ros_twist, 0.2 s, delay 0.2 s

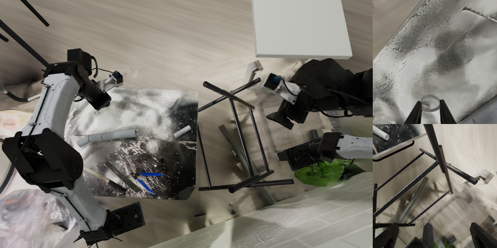R 194 -232 214, 33 19 -93, 68 -73 9, 95. L 444 314 54, 2 0 -100, -91 -42 -2, 25. Camera 101 90 749, 22 -7 -97, -32 -95 0

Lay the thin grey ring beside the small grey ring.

right_twist: {linear: {x: -0.047, y: 0.123, z: -0.060}, angular: {x: -0.07, y: 0.06, z: 0.44}}
right_gripper: {position: 0.095}
left_twist: {linear: {x: 0.050, y: 0.072, z: -0.036}, angular: {x: -0.03, y: 0.00, z: 0.06}}
left_gripper: {position: 0.017}
